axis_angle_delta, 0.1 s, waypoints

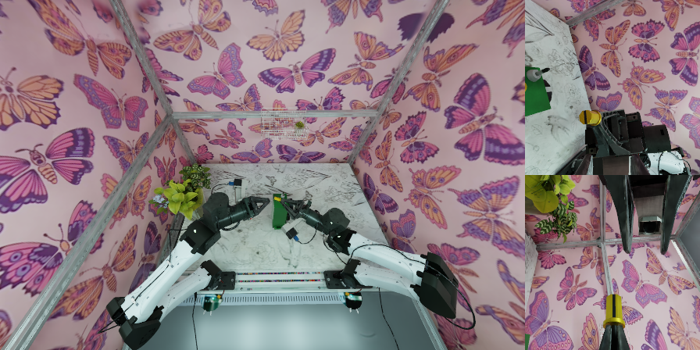R 219 -8 329, 49 85 17, -7 -15 99, 6. L 198 66 366, 47 -87 -17, -28 -33 90, 28. Camera -114 77 889, 65 0 -76, -1 -100 0

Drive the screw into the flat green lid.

right position: -0.7 -0.4 2.7; rotation: 0.85 -0.52 -0.10 4.5; gripper: 0.0
left position: -0.2 -0.2 0.4; rotation: -0.62 0.71 0.34 11.4; gripper: 2.8
